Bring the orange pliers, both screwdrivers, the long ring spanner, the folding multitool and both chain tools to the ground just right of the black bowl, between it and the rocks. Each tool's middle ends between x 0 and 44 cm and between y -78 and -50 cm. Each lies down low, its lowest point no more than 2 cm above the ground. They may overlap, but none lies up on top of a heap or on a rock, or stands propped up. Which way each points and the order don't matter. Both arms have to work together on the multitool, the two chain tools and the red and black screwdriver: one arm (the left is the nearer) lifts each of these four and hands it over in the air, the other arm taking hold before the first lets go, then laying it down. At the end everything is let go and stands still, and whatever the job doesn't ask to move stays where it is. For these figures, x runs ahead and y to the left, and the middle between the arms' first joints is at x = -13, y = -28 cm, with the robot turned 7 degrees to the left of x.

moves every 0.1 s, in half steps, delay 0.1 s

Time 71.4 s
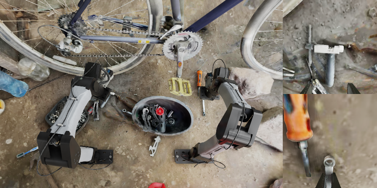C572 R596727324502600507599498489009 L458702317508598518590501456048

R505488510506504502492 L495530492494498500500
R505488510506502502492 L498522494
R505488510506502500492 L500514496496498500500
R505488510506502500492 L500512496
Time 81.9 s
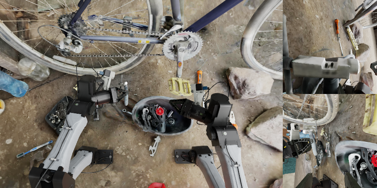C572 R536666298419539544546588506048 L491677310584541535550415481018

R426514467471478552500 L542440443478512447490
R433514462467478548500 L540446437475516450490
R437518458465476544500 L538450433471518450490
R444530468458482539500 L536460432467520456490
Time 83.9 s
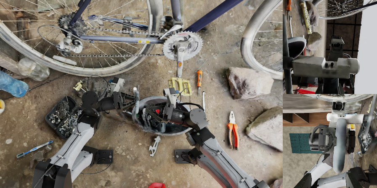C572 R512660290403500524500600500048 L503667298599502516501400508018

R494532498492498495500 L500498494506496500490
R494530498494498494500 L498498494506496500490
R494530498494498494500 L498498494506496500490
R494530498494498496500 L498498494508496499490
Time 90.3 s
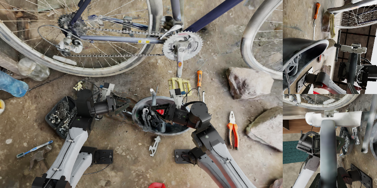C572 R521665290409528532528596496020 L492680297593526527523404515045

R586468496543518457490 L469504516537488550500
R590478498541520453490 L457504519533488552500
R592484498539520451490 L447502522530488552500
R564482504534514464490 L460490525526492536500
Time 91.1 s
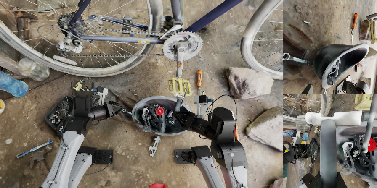C572 R544666286434555551564577500020 L481690295570562536563423509045

R572510495513512457490 L447492510513496539500
R560508496512510463490 L455488511512496531500
R562516500509506461490 L453484513514496531500
R568528496503506458490 L446486508510496535500
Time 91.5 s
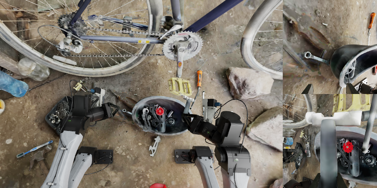C572 R553669284447563556575566497020 L475693293558573536576436509045

R562530496501506462490 L450484507510498531500
R562536494497502462490 L449484511512498533500
R567544490491500460490 L447484510510498533500
R567550490488500463490 L446484508508498534500
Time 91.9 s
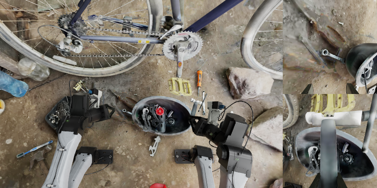C572 R562676283462574556585552489020 L468695291544583534586450509045

R567554488488496463490 L446484508506498534500
R569562481484494465490 L444488508502498534500
R571572477478492465490 L442492506500498534500
R547558481482490475490 L457488511502498524500
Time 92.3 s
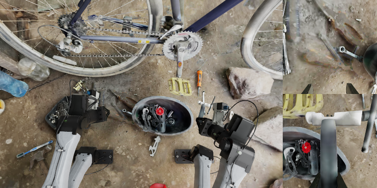C572 R573684282477583551592536484020 L461697289530590532594466508045

R546556475480490475490 L458486509502498524500
R554558470480492475490 L454482507502498526500
R568568465474492474490 L448482505500498530500
R550556471479492479490 L456480509504498524500
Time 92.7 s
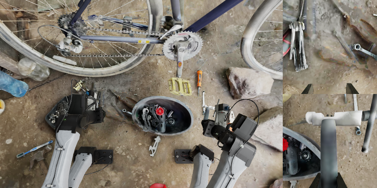C572 R582691280487589544596522482020 L455698288518594529597479507045

R548554469479488479490 L458482509504498524500
R552558465477490479490 L456484505502498526500
R561568456473490480490 L452484503500496528500
R545556459475492486490 L458482507501496522500
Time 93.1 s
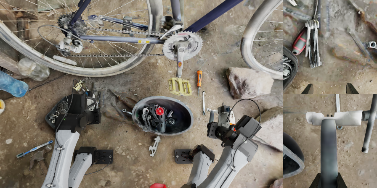C572 R591699277497594535598510483020 L450699287507596527599491506045

R535560456473490490490 L466498506501496516500
R531570452473490492490 L474514506501496512500
R532582444470492494490 L476532502499496512500
R521566449472492498490 L480534493495496508500
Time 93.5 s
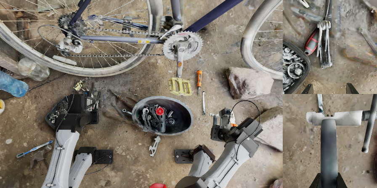C572 R598708272503597525599501485020 L447701287500596527600499505045

R513562455476492498490 L488530495496496504500
R507560461482492499490 L496524502
R502552464484496501490 L498520502498494498500
R488546475490498507490 L498504500502494498500
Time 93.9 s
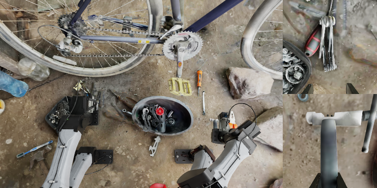C572 R602717268504599516599497488020 L446706286498597526600501504045

R481540487499500510490 L498492504506494498500
R479532491501502512490 L498488504508494497500
R479530491499502512490 L498488504508494497500
R482528493501500510490 L498492504504494498500
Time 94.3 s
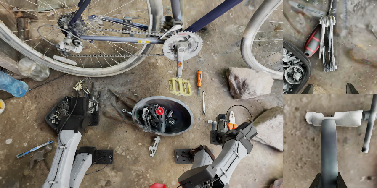C572 R602721268504599516599497488020 L446705286498596528600501504045

R481530491499502510490 L498496502502494498500
R481520491501502510490 L498496504502494498500
R486510493501502508490 L498496504502494498500
R487506493500500506490 L498496502502494498500
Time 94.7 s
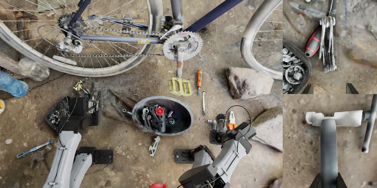C572 R602722268505598517599497488020 L446705286498596528600501504045

R487504493 L498496502502494498500
R487504493500502506490 L498496502502492498500
R487504493 L498496502502492498500
R487504493500502506490 L496496502502492498500
R487506493500502506490 L496496502502494498500
R487506493500500506490 L498496502502494498500
R487506493500500506490 L498496502502494498500
R487506493500502506490 L498496502502494498500
R487506493500502506490 L498496502502492498500
R487506493500502506490 L498496502502494498500
R487506493500502506490 L496496502502492498500
R487506493500500506490 L496496502502492498500
R487506493500500506490 L498496502502494498500
R488506495 L498496502502494498500
R490504495 L498496502502494498500
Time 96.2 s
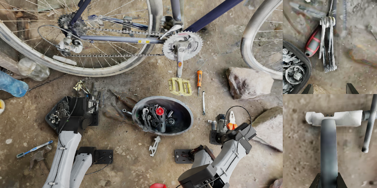C572 R602722268505598518599497488020 L446705286498596528600501504045

R490504495 L498496502502492498500
R490506495 L498496502502492498500
R490504495 L498496502502494498500
R490504495 L496496502502494498500
R492506495 L498496502502494498500
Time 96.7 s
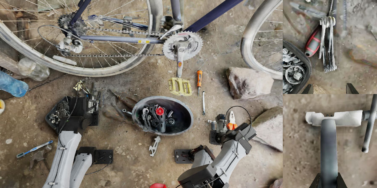C572 R602722268505598518599498488020 L446705286498596528600501505045

R492506497 L498496502
R492506497 L498496502
R490506497 L500496502
R492506497 L500496502
R492506497 L500514502498492504500
R490506497 L502530500495490512500
R492506497 L502550500493490520500
R492506497 L500560500494488526500
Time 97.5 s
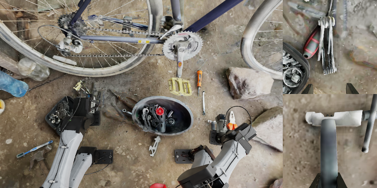C572 R602722268505598518599498488020 L447709287493596527600506504045

R490506497 L494542498495486520500
R490506497 L482536497497488514500
R492506495 L476532504501490510500
R492506497 L480530499498494506500
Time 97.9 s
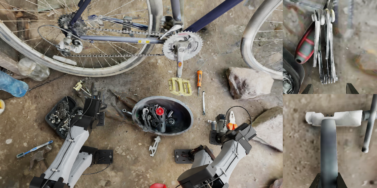C572 R602722268505598518599498488020 L447717287485595526599514505045

R492506497 L484528495496494504500
R490506497 L486524499
R490506497 L490518499
R492506497 L492518499
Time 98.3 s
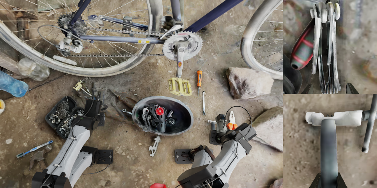C572 R602722268505598518599498488020 L446721287484595525599515506045

R492506497 L492516501
R490506497 L492518499498498500500
R490506497 L496506500502498498500
R490506497 L500500500504498498500
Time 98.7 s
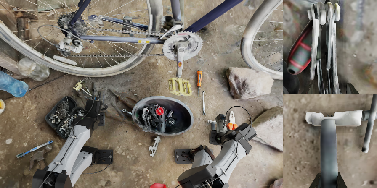C572 R602722268505598518599498488020 L446722288484595527599515506045

R492506497
R492506497
R492504497
R492504497
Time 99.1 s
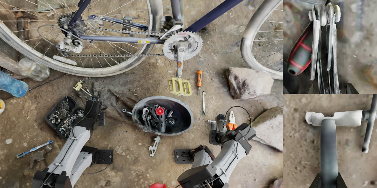C572 R601722268504598518599498488020 L446722288484594529599515506045

R494504496
R494504496
R494504496
R494504496
R494504496
R494504496
R496502496
R496502498
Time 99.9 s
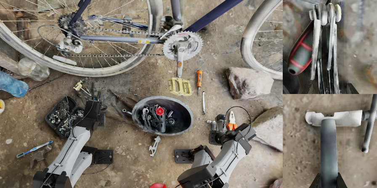C572 R601722268503598518599499488020 L446722288484595528599514507045

R496502498
R496502498
R496502498
R498502498
R496502498
R498502498
R498502498
R498502498
R498502498
R498502498498500502516 L500500500500500500460
R498502498498500502516 L500500500500500500460
R498502498498500502514 L500500500500500500472
L500500500500500500472
